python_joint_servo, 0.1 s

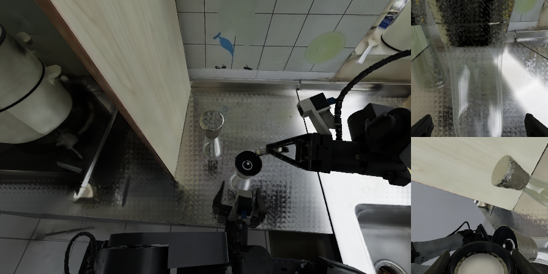R joints -12 79 56 -74 -77 -33, 233 -111 418, 17 96 -23, 40 -28 -87, 65. L joints -83 122 30 68 -75 -23, 198 -69 238, 99 -12 -11, -12 -99 -1, 93. Camera 61 0 747, 51 7 -86, 8 -100 -3
right.servo_j([-0.201, 1.375, 0.983, -1.298, -1.336, -0.577])
right.gripper.move(0.065)
left.servo_j([-1.457, 2.136, 0.528, 1.181, -1.314, -0.398])
left.gripper.move(0.093)

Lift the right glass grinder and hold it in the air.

right.servo_j([-0.357, 1.361, 1.015, -1.424, -1.248, -0.816])
right.gripper.move(0.063)
left.servo_j([-1.420, 2.178, 0.563, 1.279, -1.339, -0.316])
